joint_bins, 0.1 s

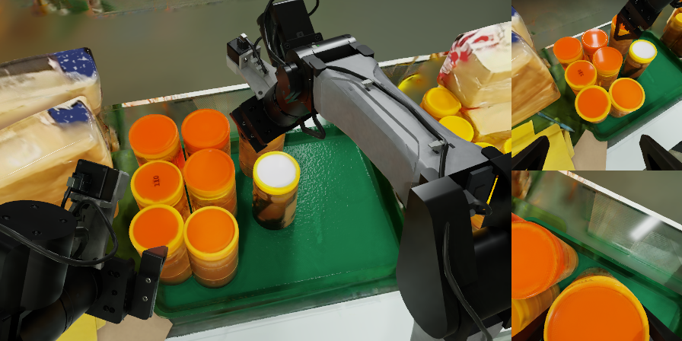R joints 11 106 90 -46 -6 -15, 446 -117 143, 43 21 -88, 47 -88 2, 73. L joints -37 51 57 -47 -6 -6, 234 85 240, 66 -34 -67, -47 -88 0, 92. Camera 1 -24 728, 52 -10 -85, -18 -98 0

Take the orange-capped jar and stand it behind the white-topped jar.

128 129 128 128 128 128 168 128 128 128 128 128 128 255
